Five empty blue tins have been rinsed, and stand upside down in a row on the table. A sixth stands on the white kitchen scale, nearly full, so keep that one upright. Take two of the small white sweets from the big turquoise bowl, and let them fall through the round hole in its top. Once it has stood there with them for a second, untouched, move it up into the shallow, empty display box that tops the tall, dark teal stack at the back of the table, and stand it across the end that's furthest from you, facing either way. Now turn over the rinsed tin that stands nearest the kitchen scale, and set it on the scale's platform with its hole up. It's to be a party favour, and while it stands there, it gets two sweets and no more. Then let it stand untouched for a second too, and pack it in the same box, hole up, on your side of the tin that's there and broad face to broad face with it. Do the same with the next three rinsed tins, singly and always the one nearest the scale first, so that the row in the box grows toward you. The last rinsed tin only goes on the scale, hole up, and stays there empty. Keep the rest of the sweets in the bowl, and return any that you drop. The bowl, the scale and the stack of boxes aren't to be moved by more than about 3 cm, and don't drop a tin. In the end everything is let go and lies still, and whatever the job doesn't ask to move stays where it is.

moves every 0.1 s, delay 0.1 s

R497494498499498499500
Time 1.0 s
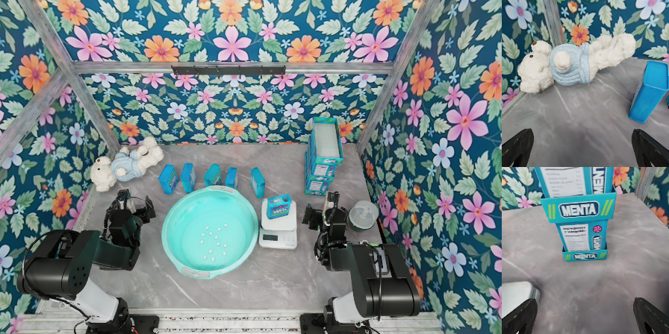C550 R563706373508543590599508487094 L395699377471524593596507528094

R494487495498496499500
R485471490495492497500
R477458487493487495500
R462456483490483494500
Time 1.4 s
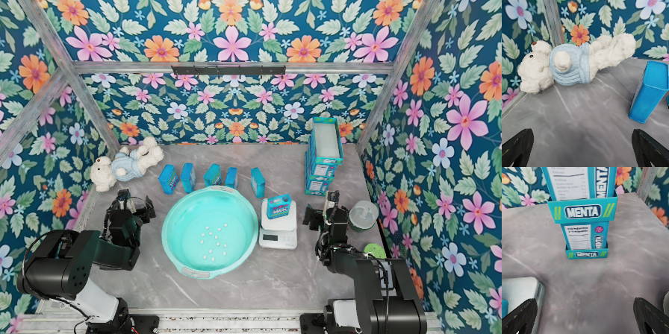C550 R561701371506544590599506491094 L395699377471524593596507528094

R452467476484482492500
R450490473480483492500
R456503473480486491500
R465507476482490491500
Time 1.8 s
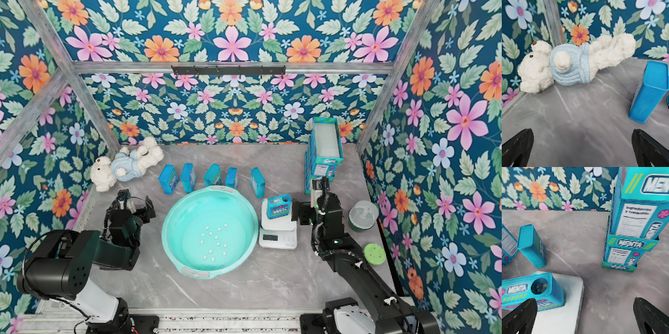C550 R542686366487551585599502514094 L395699377471524593596507528094

R479504483488495492500
R478498488491495494500
R474498491492495494500
R464496490492492494500
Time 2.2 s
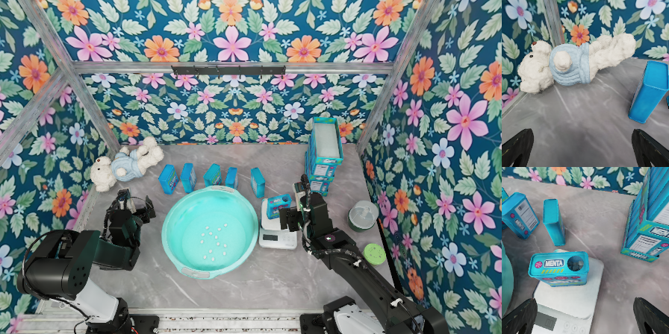C550 R534687362483561577597498523094 L395699377471524593596507528094

R473495493495495496500
R474496494495496496500
R471498494494496496500
R462498494493493495500
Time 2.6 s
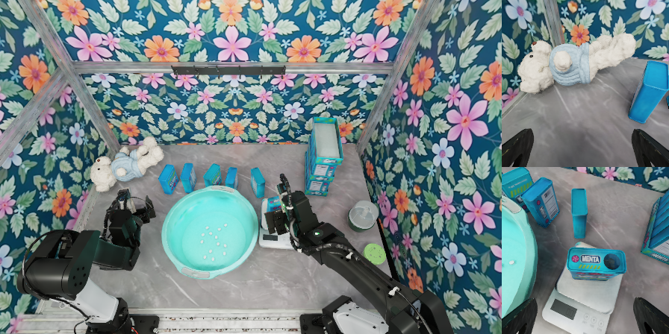C550 R522687358479568570594495533094 L395699377471524593596507528094

R472496496496495497500
R473498497496496497460
R471501496495495496460
R460502495494493496460
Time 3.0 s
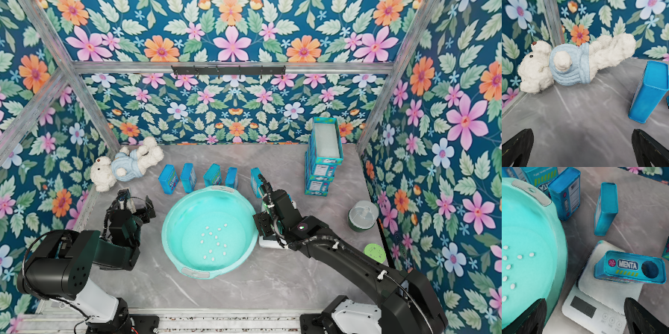C550 R511688356475573564591494542065 L395699377471524593596507528094

R470500497496495497471
R471501497495495497481
R469503497495494496494
R460506497494491496500
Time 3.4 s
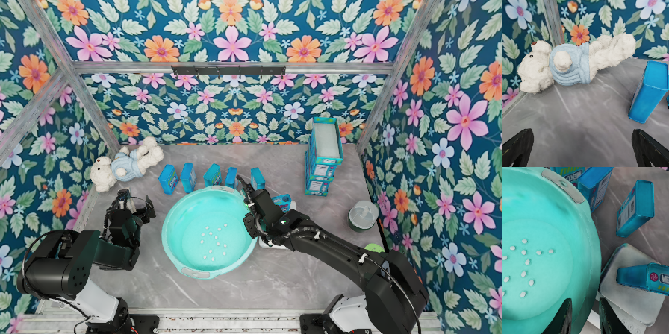C550 R500690355473578556586494550027 L395699377471524593596507528094

R469505496495493497500
R470508496494493497500
R467509496494492497500
R458511496493489497500
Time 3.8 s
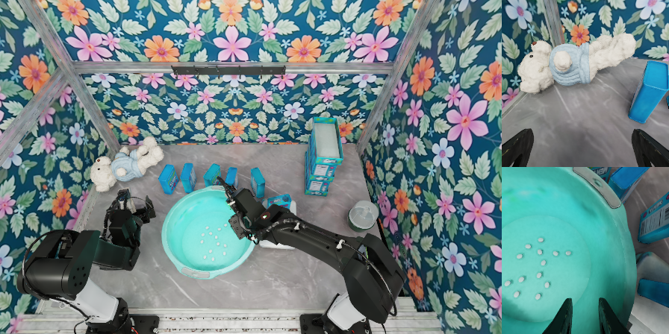C550 R489693354472582550582493557026 L395699377471524593596507528094

R468510495494491497500
R470513496493490497500
R469515497493489496500
R462519499493488496500
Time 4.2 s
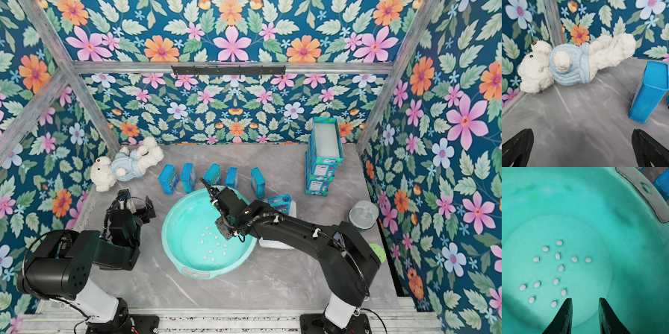C550 R479698354470586542576495564026 L395699377471524593596507528094

R470517496494490496500
R477517496494490496500
R482515498495491497500
R482515501495491497500
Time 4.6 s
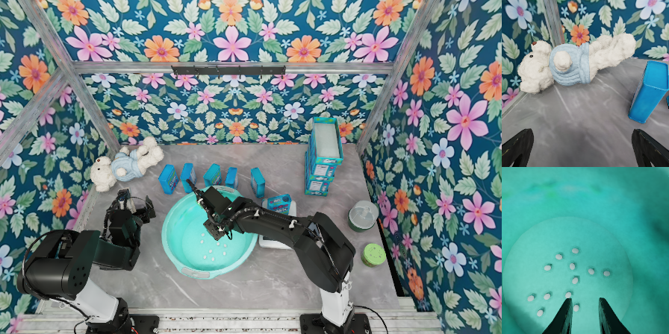C550 R470704354470589534570497571026 L395699377471524593596507528094

R484515500495492497500
R487513499496493497500
R490510498497494498500
R492508499497494498500
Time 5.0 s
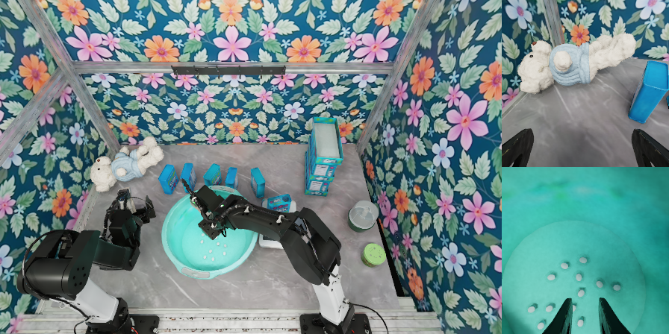C550 R465709355470591529566498575026 L395699377471524593596507528094

R493508499497495498500
R494508501497495498500
R495509501497496498500
R496509502497496498500
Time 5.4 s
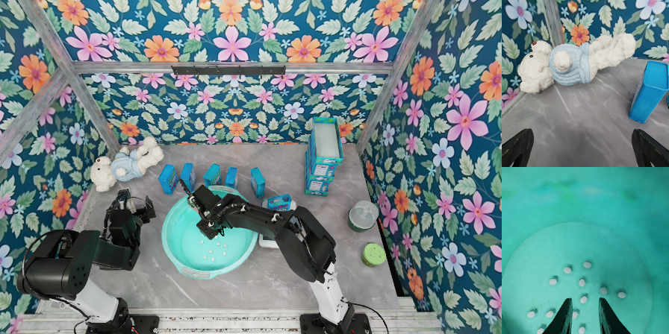C550 R463711356470592526563499577026 L395699377471524593596507528094

R497507500498497499500
R498504499498497499500
R499502500
R499502500
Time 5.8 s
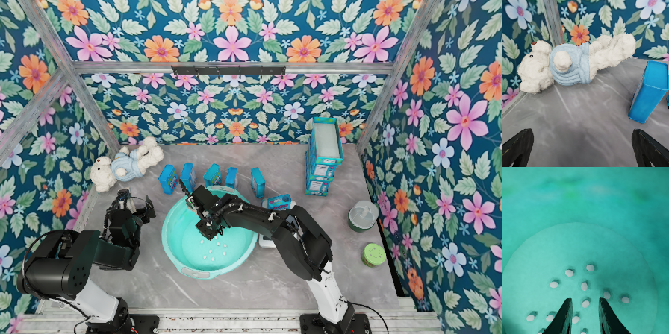C550 R462712356470592524562499579026 L395699377471524593596507528094

R500502500
R500502500
R500502500
R500502501
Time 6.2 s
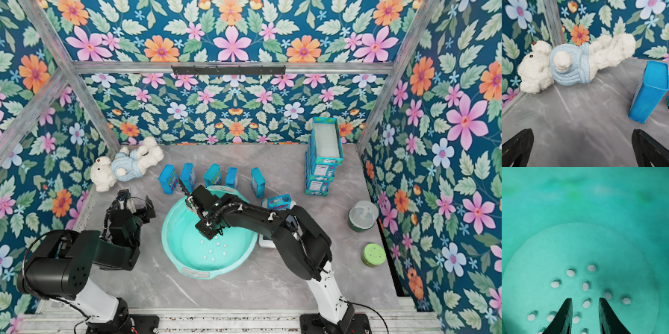C550 R462712355470592523561500580026 L395699377471524593596507528094

hold
hold
hold
hold
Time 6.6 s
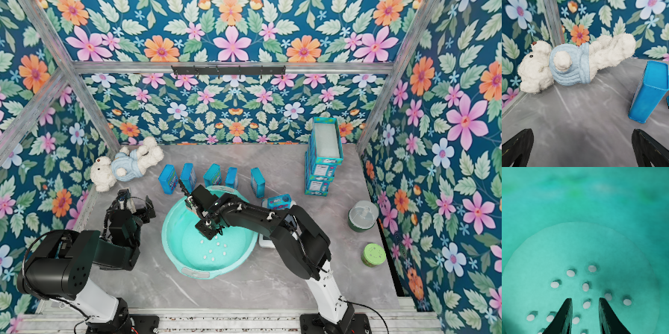C550 R462713355470593522560500580026 L395699377471524593596507528094

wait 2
R500503500
R500506500
R501513500
R501518500
R501520499
R502520499
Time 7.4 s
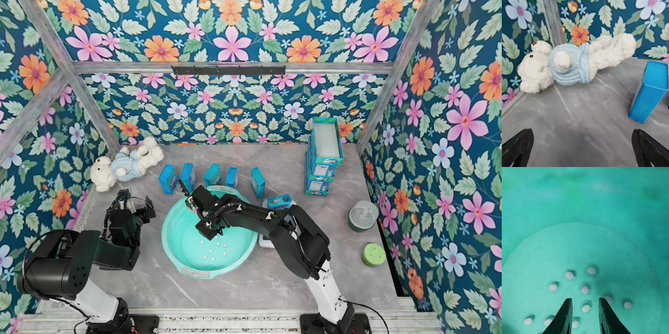C550 R462715356470593523560500580026 L395699377471524593596507528094

R501517499
R501515499
R501515499
R501514499
